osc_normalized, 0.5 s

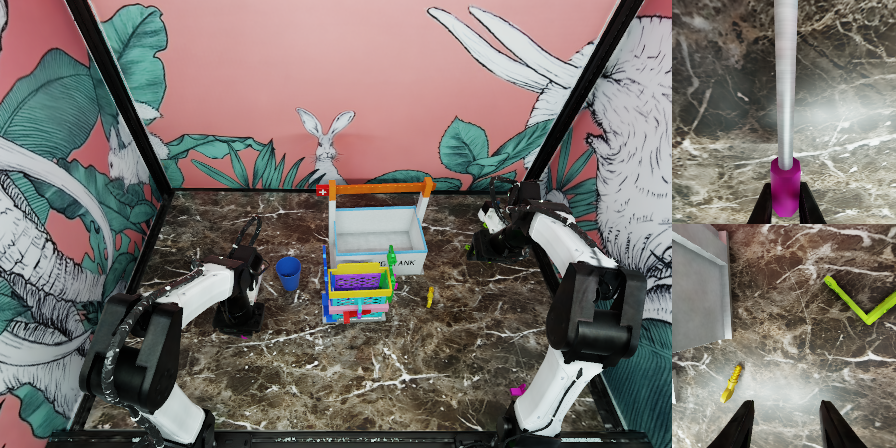R 407 -319 123, 28 21 -94, 5 -98 -20, 47. L 237 246 48, -4 1 -100, -8 -100 0, 16. Camera -136 48 887, 64 -1 -76, 0 -100 1

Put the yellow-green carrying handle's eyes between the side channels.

[0.237, -0.288, -0.175, -0.071, 0.080, -0.515, 0.02, 0.001, -0.003, 0.002, -0.001, -0.003, 0.000, 0.92]
